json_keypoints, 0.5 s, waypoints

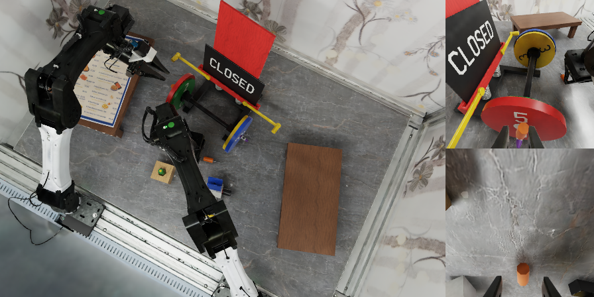R 303 26 39, 5 -24 -97, 98 21 0, 37. L 452 208 156, 1 -94 -34, -100 -2 2, 20. Camera 203 -118 1022, 16 9 -98, 46 -89 -1
{"right": {"points": [296.6, 54.6, 155.8, 274.7, 20.4, 39.3, 330.7, 32.2, 39.3]}, "left": {"points": [450.8, 321.0, 196.5, 432.5, 207.8, 156.0, 472.0, 208.6, 155.2]}}

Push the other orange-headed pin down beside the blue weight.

{"right": {"points": [298.9, 43.3, 158.0, 279.0, -2.6, 45.1, 335.7, 9.2, 45.1]}, "left": {"points": [450.8, 321.0, 196.6, 432.3, 207.8, 156.1, 472.3, 208.6, 155.3]}}
